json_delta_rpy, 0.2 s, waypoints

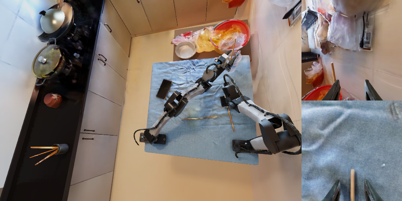R 297 -186 15, 36 8 -93, 19 -98 -1, 39. L 504 -194 239, 66 -66 35, -71 -71 0, 40. Camera 2 4 1060, 25 30 -92, 8 -95 -29

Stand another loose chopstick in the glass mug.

{"right": {"position": {"x": -1.7, "y": -1.7, "z": -8.0}, "rotation": {"roll": -0.6, "pitch": 0.5, "yaw": -0.3}, "grip": 0.00}, "left": {"position": {"x": -8.1, "y": 9.6, "z": 0.3}, "rotation": {"roll": 1.0, "pitch": 0.9, "yaw": 0.1}}}
